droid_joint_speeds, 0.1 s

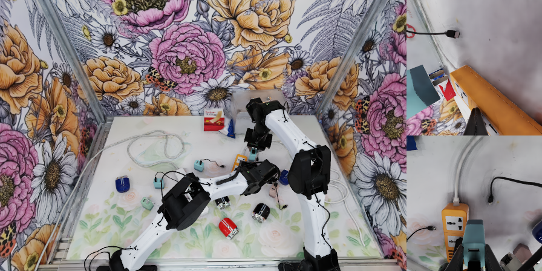R joints 17 132 126 -80 -1 35, 441 -170 110, 6 3 -100, -32 -95 -5, 26. L joints -59 142 111 -28 -42 57, 393 -122 43, 77 3 -63, -62 24 -75, 0. Camera -130 51 881, 65 -1 -76, -2 -100 0

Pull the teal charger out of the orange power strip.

[-0.23, -0.09, -0.33, 0.16, -0.04, -0.58, 1.00, 0.01, -0.06, 0.14, -0.15, -0.05, -0.04, 1.00]
